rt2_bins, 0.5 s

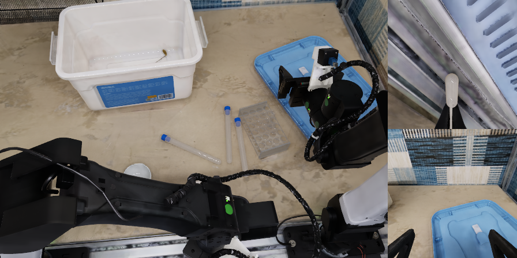R 368 -305 126, 99 4 -12, 3 -100 -3, 94. L 10 -44 11, 0 0 -100, -79 61 0, 4. Camera -119 -1 714, 51 -5 -86, -9 -100 0

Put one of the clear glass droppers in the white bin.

0 128 128 128 128 128 128 0 128 127 200 127 128 128 255
